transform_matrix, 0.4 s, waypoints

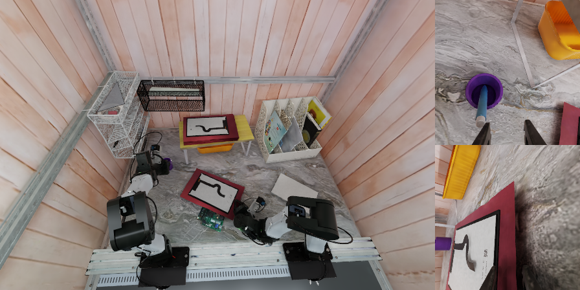R 219 -27 21, 86 23 -45, -27 -55 -79, 25. L 402 339 114, 72 -21 -66, -8 -97 23, 32. Camera -104 103 896, 62 -4 -78, -4 -100 2
right matrix: 0.432 -0.269 0.861 0.219 -0.802 -0.551 0.230 -0.027 0.413 -0.790 -0.453 0.021; gripper: 0.025
left matrix: 0.688 -0.076 0.722 0.402 0.116 -0.970 -0.212 0.339 0.716 0.230 -0.659 0.114; gripper: 0.032

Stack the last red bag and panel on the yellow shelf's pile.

right matrix: 0.431 -0.269 0.861 0.219 -0.802 -0.552 0.229 -0.027 0.414 -0.790 -0.453 0.021
left matrix: 0.805 -0.234 0.545 0.381 0.135 -0.822 -0.553 0.286 0.578 0.518 -0.631 0.127; gripper: 0.025
